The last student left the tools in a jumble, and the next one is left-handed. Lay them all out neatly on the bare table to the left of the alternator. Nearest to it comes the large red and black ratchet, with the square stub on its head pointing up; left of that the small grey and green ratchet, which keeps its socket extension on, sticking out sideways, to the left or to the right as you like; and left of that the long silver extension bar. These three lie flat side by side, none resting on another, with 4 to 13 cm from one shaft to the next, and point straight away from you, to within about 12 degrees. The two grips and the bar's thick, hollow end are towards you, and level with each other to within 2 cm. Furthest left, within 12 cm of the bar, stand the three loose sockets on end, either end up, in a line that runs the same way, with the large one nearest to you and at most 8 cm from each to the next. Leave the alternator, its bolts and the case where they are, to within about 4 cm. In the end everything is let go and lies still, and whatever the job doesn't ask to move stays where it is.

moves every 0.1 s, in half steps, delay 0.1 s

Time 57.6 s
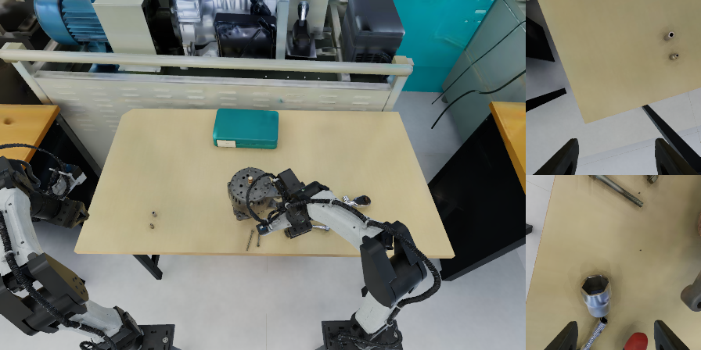C556 R524721353493598519460480589060 L378691345511594531595499469060

R502494494
R500494496
R498494498
R496494500
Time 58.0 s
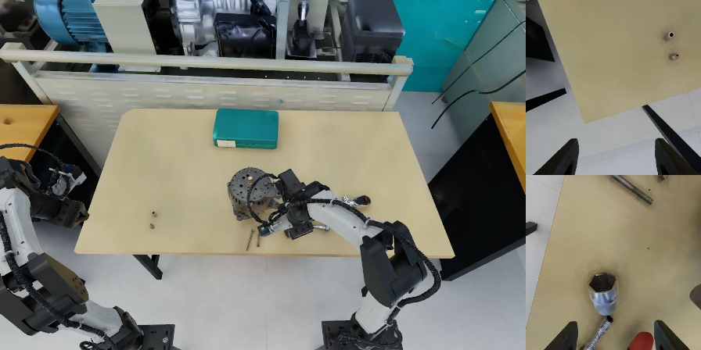C556 R525721352494598517460481590060 L378691345511594531595499469060

R496494500
R496494500
R496496500
R498498500
hold
